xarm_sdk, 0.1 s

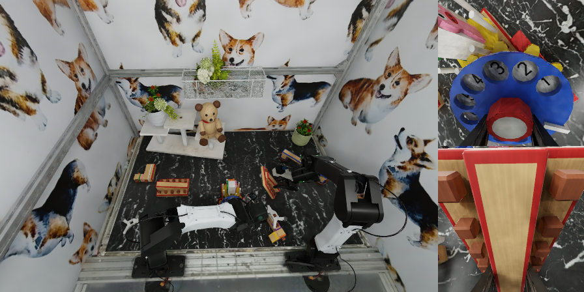R 306 -206 101, 9 76 -65, 100 -7 5, 31. L 182 3 84, 52 3 -86, -60 -70 -38, 42. Camera -130 71 884, 65 -2 -76, -3 -100 0
right.set_servo_cartesian([306.1, -205.5, 101.3, 175.5, -49.4, 89.4])
right.set_gripper_position(290)
left.set_servo_cartesian([182.0, 3.0, 83.7, -155.9, -20.3, -49.3])
left.set_gripper_position(394)

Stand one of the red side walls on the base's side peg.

right.set_servo_cartesian([311.0, -158.2, 110.4, 176.1, -67.0, 91.7])
right.set_gripper_position(0)
left.set_servo_cartesian([182.0, 3.1, 83.7, -155.9, -20.2, -49.2])
left.set_gripper_position(4)
